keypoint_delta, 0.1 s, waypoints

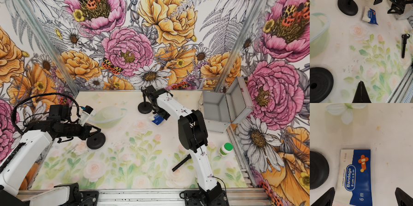R 48 701 520, 21 92 32, 77 5 -64, 96. L -285 605 335, 62 70 37, 76 -39 -52, 0. Camera 797, 0 76 65, 100 0 0

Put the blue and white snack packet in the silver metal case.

R485509505507510491508496478 L500499501500500499500500499
